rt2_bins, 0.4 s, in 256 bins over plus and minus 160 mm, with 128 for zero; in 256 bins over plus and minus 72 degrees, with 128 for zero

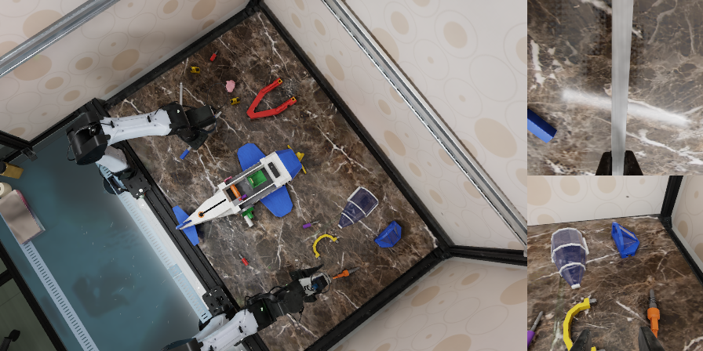R 338 -361 155, 91 -11 -39, -14 -99 -3, 33. L 261 243 70, 2 -3 -100, 25 -97 3, 8. Camera 262 -157 1346, 9 12 -99, 81 -59 0

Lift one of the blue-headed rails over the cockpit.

0 105 192 162 137 135 148 161 160 89 175 114 104 121 246
